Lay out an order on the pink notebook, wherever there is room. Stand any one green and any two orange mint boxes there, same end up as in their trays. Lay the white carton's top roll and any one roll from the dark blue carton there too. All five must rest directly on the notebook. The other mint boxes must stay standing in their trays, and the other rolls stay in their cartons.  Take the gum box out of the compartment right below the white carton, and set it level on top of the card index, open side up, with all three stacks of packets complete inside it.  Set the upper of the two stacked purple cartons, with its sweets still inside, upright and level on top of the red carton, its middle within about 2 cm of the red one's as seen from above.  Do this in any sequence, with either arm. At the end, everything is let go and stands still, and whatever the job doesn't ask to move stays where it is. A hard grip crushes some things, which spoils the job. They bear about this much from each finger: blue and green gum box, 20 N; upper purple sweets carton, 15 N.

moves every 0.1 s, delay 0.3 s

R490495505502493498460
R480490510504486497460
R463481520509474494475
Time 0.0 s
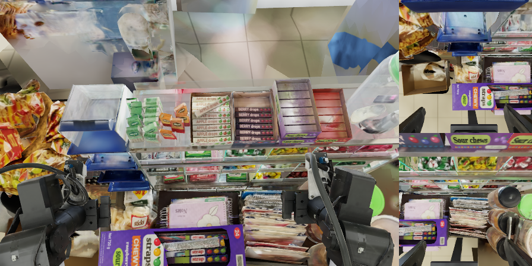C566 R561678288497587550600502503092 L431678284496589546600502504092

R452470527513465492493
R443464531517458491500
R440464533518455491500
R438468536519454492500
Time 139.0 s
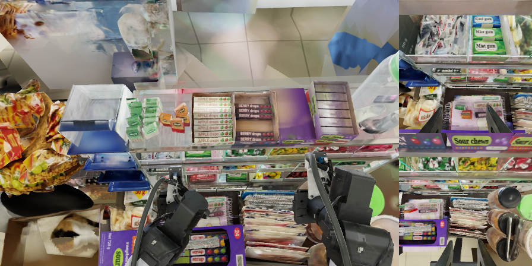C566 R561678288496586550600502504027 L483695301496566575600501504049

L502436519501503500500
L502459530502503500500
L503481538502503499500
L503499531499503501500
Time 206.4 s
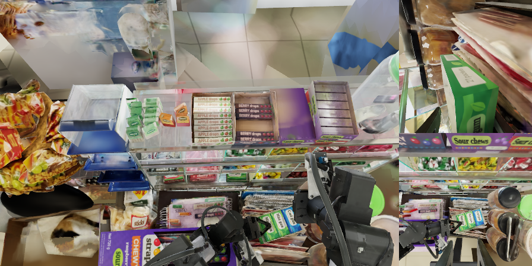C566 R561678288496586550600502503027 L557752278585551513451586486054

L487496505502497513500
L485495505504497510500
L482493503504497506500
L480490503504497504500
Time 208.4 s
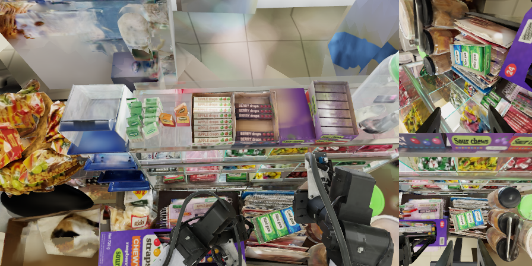C566 R561678288496586550600502503027 L535718273569571512430570485054

L497492502
L498494501
L499497500
hold
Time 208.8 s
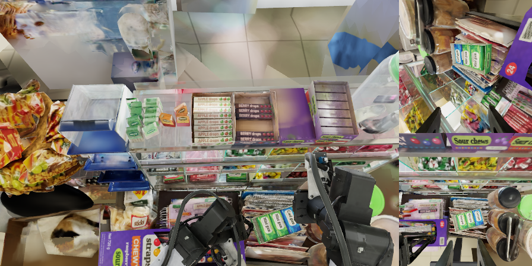C566 R561678288496586550600502503027 L534717274570570513431571485054

hold
hold
hold
hold
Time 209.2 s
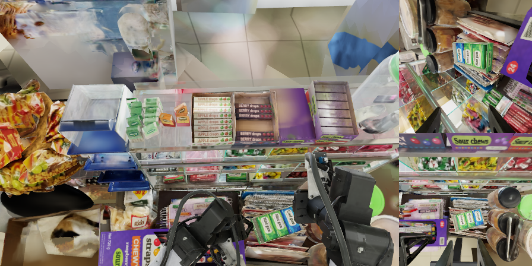C566 R561678288496586550600502503027 L534716274570570513431571485054

hold
hold
hold
hold
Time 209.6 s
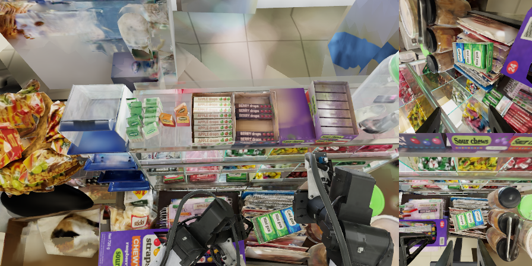C566 R561678288496586550600502503027 L534716274570570513432571485054

hold
hold
hold
hold
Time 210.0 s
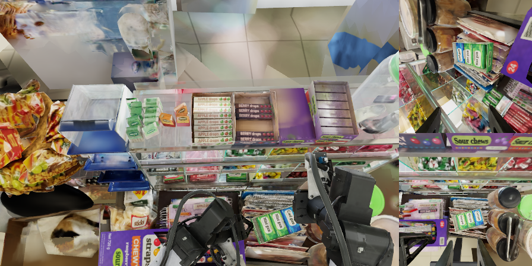C566 R561678288496586550600502503027 L534716274570570513432571485054

done
